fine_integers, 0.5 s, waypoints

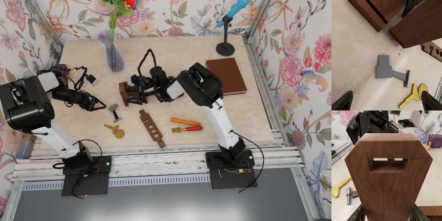R 309 140 66, -12 97 -19, 99 12 -2, 56. L 272 270 66, 10 -70 -71, -61 -61 51, 93. Camera -191 -34 829, 47 -1 -88, -4 -100 -1
30940,13991,6641,-12560,-13955,-10144,5565,27209,26973,6601,22899,-7382,4311,9261

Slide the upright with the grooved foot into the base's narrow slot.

31384,13889,6175,-12390,-14035,-10227,1488,27221,26952,6625,22883,-7375,4324,9357
